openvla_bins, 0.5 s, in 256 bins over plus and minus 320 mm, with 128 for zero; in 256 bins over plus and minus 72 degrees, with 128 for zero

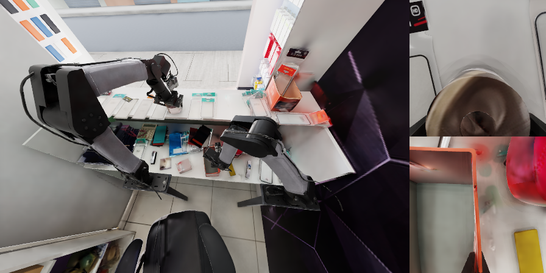R 88 158 761, 2 12 99, 100 -9 -1, 3. L -171 -170 622, 14 25 96, 96 20 -19, 92. Camera 803, -5 -54 -84

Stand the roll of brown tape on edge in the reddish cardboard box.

128 128 128 128 128 128 112 127 131 128 125 127 129 142
